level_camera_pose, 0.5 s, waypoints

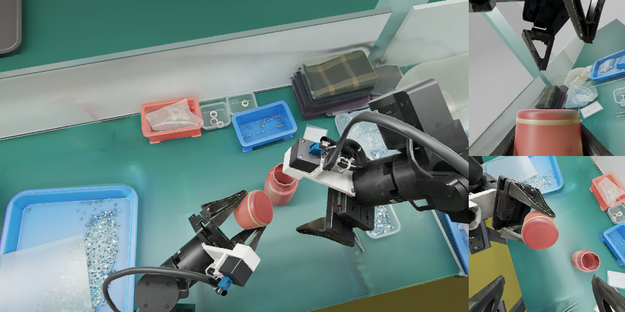R 109 490 140, -64 77 5, 19 9 98, 92. L 28 546 136, 76 -13 63, 57 60 -56, 57. Camera 810, 0 92 39, 100 0 0
R527622285436577505519509598092 L507636284576487563557560444057

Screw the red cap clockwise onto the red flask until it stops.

R521620283431573498505507600092 L508632284573478564562560449054
